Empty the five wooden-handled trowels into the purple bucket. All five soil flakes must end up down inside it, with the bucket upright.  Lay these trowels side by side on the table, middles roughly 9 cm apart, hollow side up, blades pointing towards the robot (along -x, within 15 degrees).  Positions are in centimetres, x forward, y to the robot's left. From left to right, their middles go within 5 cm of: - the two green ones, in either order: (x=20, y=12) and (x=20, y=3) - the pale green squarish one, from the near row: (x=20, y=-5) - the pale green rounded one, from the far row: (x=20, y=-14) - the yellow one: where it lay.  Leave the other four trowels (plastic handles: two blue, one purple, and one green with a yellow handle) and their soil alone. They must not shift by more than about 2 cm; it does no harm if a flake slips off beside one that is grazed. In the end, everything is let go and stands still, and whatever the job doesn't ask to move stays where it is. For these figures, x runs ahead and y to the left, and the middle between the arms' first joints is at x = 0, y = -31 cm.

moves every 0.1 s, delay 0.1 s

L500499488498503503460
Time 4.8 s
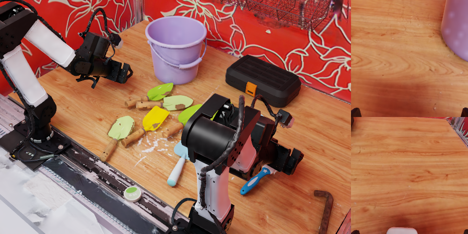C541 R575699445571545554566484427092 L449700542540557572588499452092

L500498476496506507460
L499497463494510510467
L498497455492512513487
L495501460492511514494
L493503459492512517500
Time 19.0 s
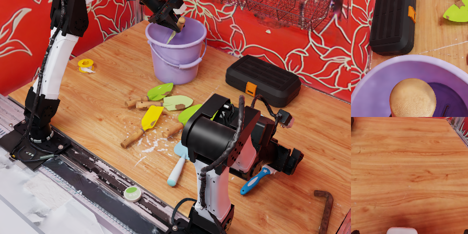C541 R575699445571545554566484427092 L503663548573566482447538424022

L500467499494501485490
L500467496498502488490
L500468494500503490490
L500470494501502491490
L499470495502502491490
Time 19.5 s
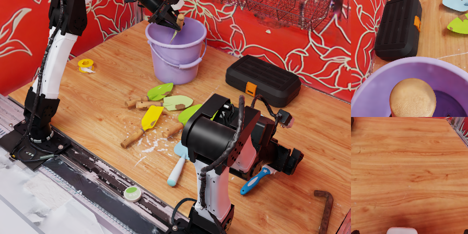C541 R575699445571545554566484427092 L503662548576561480449537422022

L499471495502502492490
L498475496502502493490
L498484498501501495490
L499493500
hold
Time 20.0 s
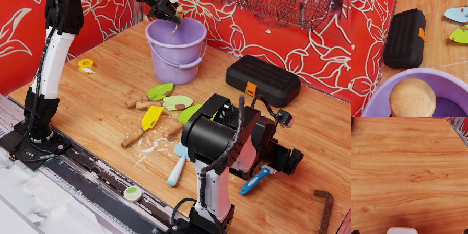C541 R575699445571545554566484427092 L503654547581555479451542424022

L501503501
L500504500
L500504500
L500504500
L500503500
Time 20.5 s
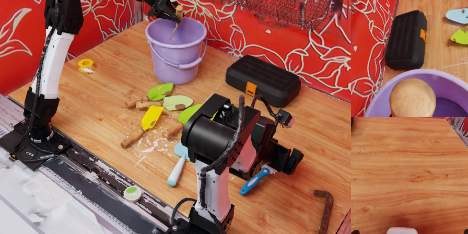C541 R575699445571545554566484427092 L503654547581555479451542424022

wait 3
L500495496502498505490
L500490491505496509490
L497480485509493514490
L496474478512490518490
L491473474513487521490
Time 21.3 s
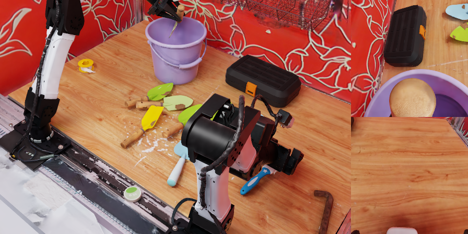C541 R575699445571545554566484427092 L504651544576563486450542424022

L485475474513485523490
L478486477511482524490
L473498480509479525490
L466516483505476525490
L463524485503474524490
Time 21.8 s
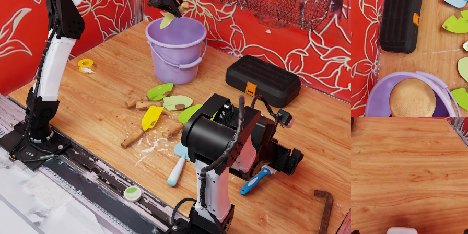C541 R575699445571545554566484427092 L500645530557582506453539421022

L460530488500472521490
L462530492500472518490
L473521499501478512490
L476519501501479509490
L476521500500478509490
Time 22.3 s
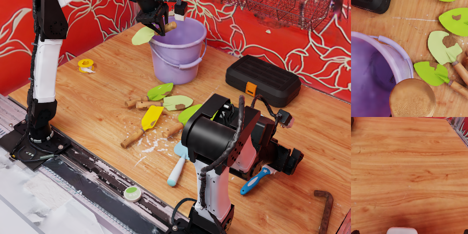C541 R575699445571545554566484427092 L489655524537592513467527410022

L480516499500482507490
L480517498499481507490
L477520497498479507490
L470527494496476510490
L469528494495475510490
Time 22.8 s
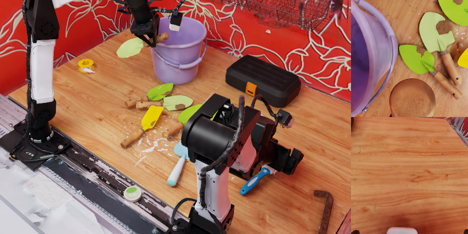C541 R575699445571545554566484427092 L479665520524596513487516402022

L470527494496475510490
L469528494496474510490
L468527495495474510490
L468526496495474510490
L469526496495474511490
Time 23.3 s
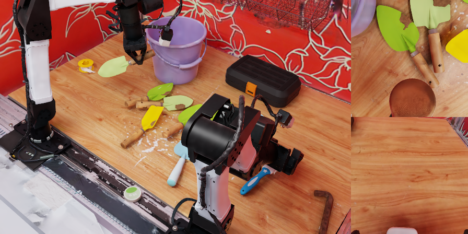C541 R575699445571545554566484427092 L468677515509599506515505401022

L468526497495474511490
L468526497495474511490
L468526497495474511490
L469525497495474511490
L471525497494474511490
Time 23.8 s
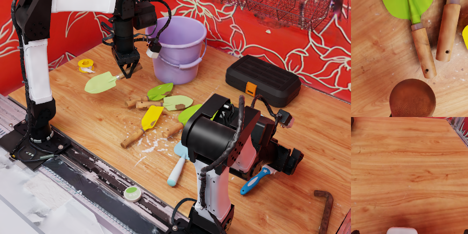C541 R575699445571545554566484427092 L457689513496600498545500411022

L472525497494474510490
L472526497493474511490
L473531497492475511490
L475534498492476511490
L481528498493483510490
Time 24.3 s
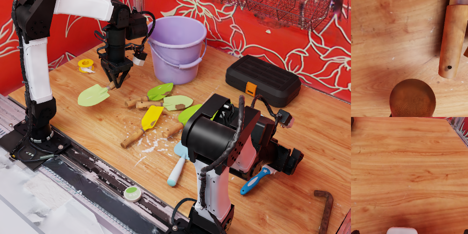C541 R575699445571545554566484427092 L448698512491599487571497430022

L488528499495489509490
L493525500497495507490
L493526500498497506490
L492525499498498507490
L492521500498498506490
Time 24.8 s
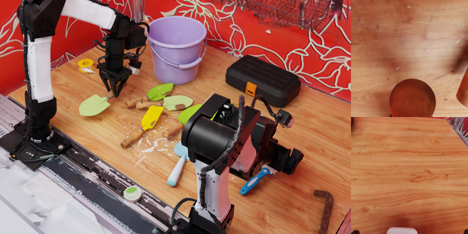C541 R575699445571545554566484427092 L447707512490598483578497438022

L492518500498499506490
L492516499498499506490
L491516499497500507490
L490516498497500507490
L489516498497500507490
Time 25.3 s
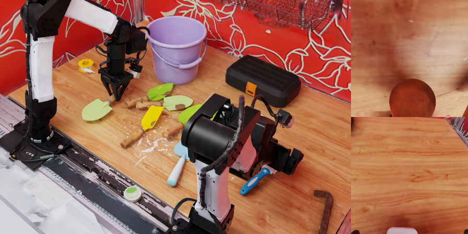C541 R575699445571545554566484427092 L448711513491598483579497439022

L489513497497500507490
L489510497497500507490
L489508497497500507490
L488507496497500507490
L488507496497500508490
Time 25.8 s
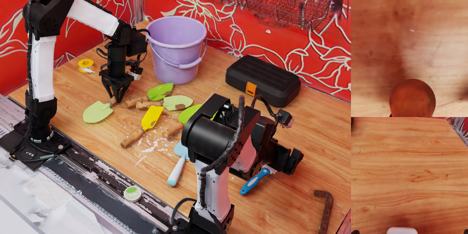C541 R575699445571545554566484427092 L448713514492598483579496439022

L487507496497500508490
L488505496497500507490
L490502497498500506490
L492501498499501504490
L494500499500501503490
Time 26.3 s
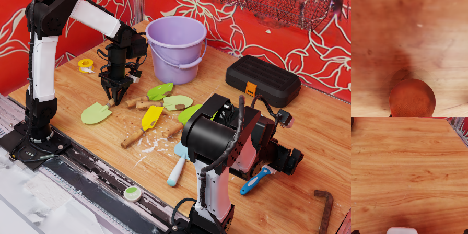C541 R575699445571545554566484427092 L446714513487597480580498439022

L497500500
hold
hold
hold
hold
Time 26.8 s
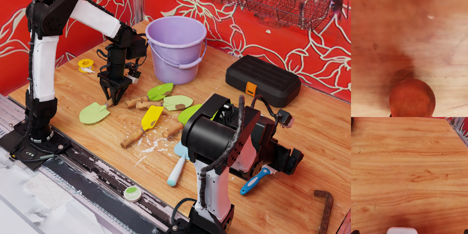C541 R575699445571545554566484427092 L445714513485597480579500439022

L500500499500500500519
L500500499500500500519
L501500500500500500514
L501500500
hold
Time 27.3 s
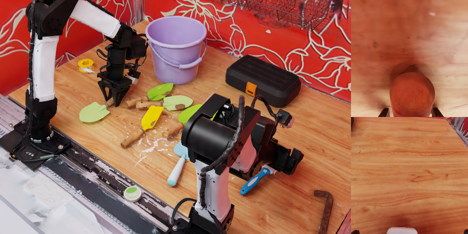C541 R575699445571545554566484427092 L445715512485597480579500439040

hold
L501491500
L500483500
L500468496501502499500
L501455494503504498500
L507454487506511495500
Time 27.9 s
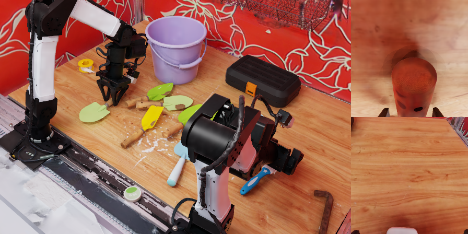C541 R575699445571545554566484427092 L444710511483596479579500438040

L511460479508518495500
L513472473508523495500
L514479473509525495500
L513484475510525494500
L513486475510525494500
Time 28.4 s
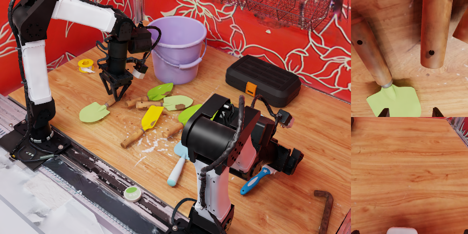C541 R575699445571545554566484427092 L449699500485599493559503419040

L515487476510524493500
L518487477511524491500
L520488477511524490500
L521488477511524489500
L524488476510524488500
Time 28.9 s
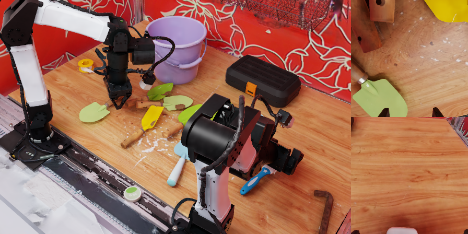C541 R575699445571545554566484427092 L455695486491599509525511404040

L524489476510524487500
L525489476509523487500
L524489479509521487500
L523489483507517488500
L521490487506513488500
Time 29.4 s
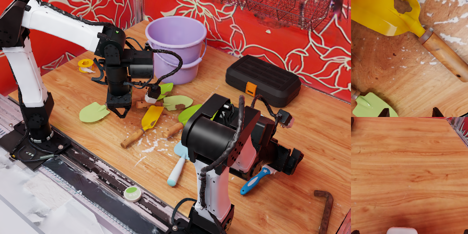C541 R575699445571545554566484427092 L460694476502598518500518402040

L519490489505511489500
L518490491504509490500
L517490492503508490500
L516490493503506491500
L516490493503506490500
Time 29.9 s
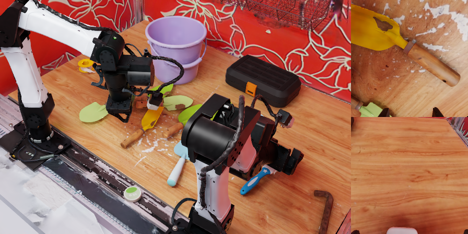C541 R575699445571545554566484427092 L463693472508597522490523403040

L516490492503506491500
L517490493502506491500
L515490495505527497500
L514491498508548503500
L513491499510565508500
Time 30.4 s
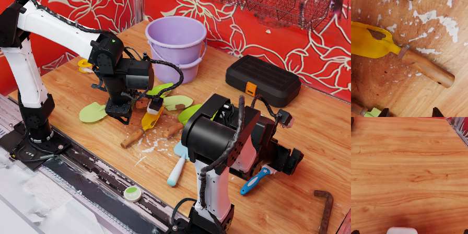C541 R575699445571545554566484427092 L464693469511596524470526408040

L513491498512574511500
L512491498513579513500
L512491498513581514500
L512491498513582514500
L512491498513583514500
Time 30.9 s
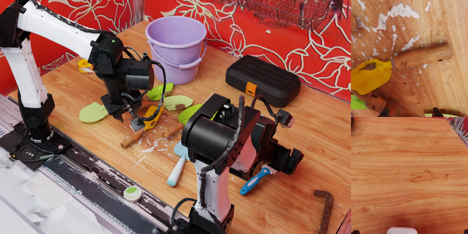C541 R575699445571545554566484427092 L464693469511596525403516482040

L512492497513583515500
L512492497513583515500
L511492497509561509500
L511492496505538503500
L511492496501520499500
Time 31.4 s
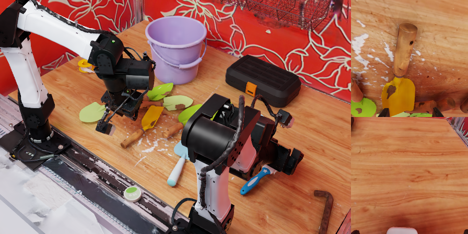C541 R575699445571545554566484427092 L464693469512596526415497552040

L510492496500511497500
L510492496499507495500
L510492496499504495500
L509492497499502495500
L507493497499501496500
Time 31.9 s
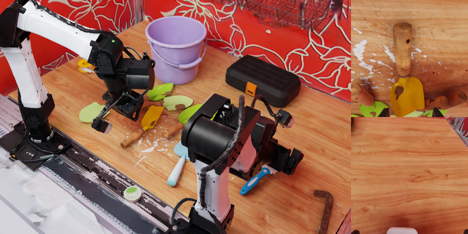C541 R575699445571545554566484427092 L465692468515596525420496560040

L505494498499500496500
L502497499
hold
hold
L499502500
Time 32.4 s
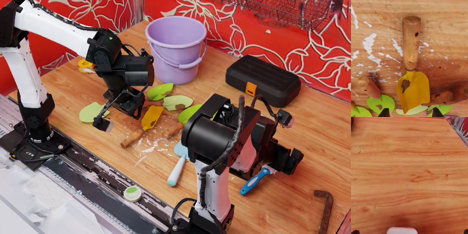C541 R575699445571545554566484427092 L467690468519595525420500560040

L499502500
hold
L499502500
hold
L499502500
L499502500
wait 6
L499512500
L499523500
L499535500
L502538499
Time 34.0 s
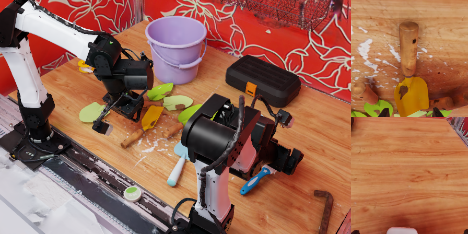C541 R575699445571545554566484427092 L465696468517595525420498560040

L505535498
L508521498
L509516498499500497500
L508515499499500497500
L504518499
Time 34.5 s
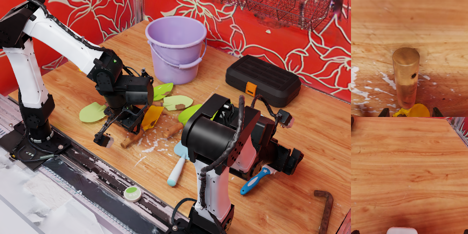C541 R575699445571545554566484427092 L466706468518595525420499560040

L503517500
L504513500
L504510500
L502510500
L501511500
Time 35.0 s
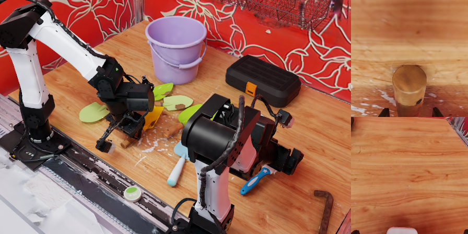C541 R575699445571545554566484427092 L466711468518595525420500560040

L501511500
L501508500
L501505500
L501503500
L500503500
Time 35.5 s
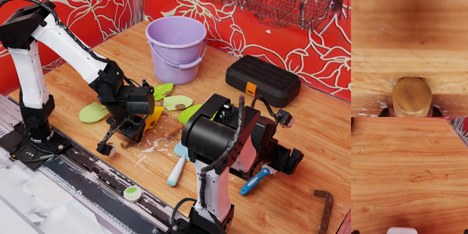C541 R575699445571545554566484427092 L466714468519595525420500560040

L499503501
L499503501
L499502501
hold
hold
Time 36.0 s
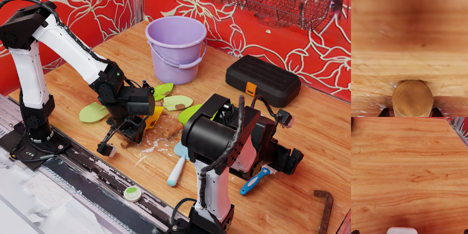C541 R575699445571545554566484427092 L466714468518595525420500560040

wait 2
L500500500500501500495
L500500500500501500495
L500500500500501500492
L500500500500501500492
L500500500500501500492
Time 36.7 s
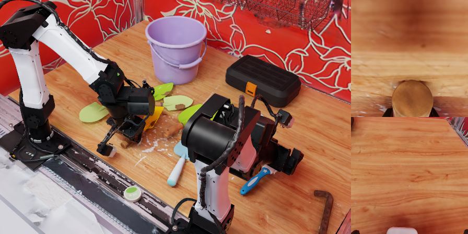C541 R575699445571545554566484427092 L466714468518595525420500560030

L500500500500500500492
L500500499500500500492
L500500499500500500492
L500500500500500500492
L500500500500500500495
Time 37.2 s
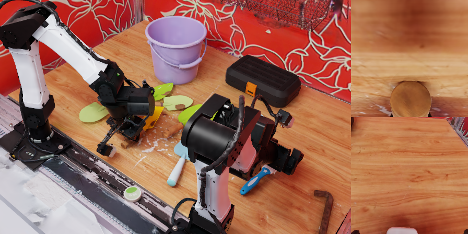C541 R575699445571545554566484427092 L466714468518595525420499561021

L500500500500500500495
L500500500500500500506
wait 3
L500494500500500500490
L500488500
L501475502
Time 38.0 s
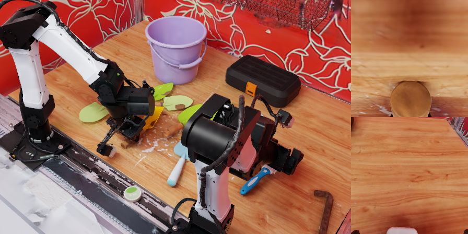C541 R575699445571545554566484427092 L466714468518595525420499561021

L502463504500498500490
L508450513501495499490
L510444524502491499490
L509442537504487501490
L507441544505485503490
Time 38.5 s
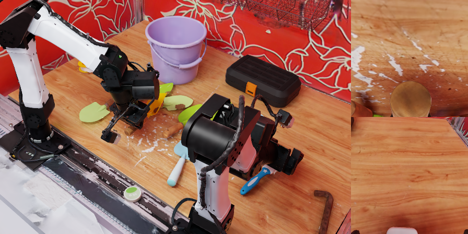C541 R575699445571545554566484427092 L471699473517595526416500554021

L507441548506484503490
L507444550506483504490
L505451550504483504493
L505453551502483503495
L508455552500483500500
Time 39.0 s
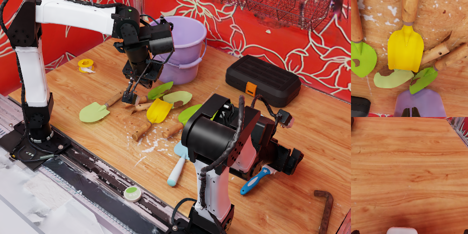C541 R575699445571545554566484427092 L481674495514593534405503530000

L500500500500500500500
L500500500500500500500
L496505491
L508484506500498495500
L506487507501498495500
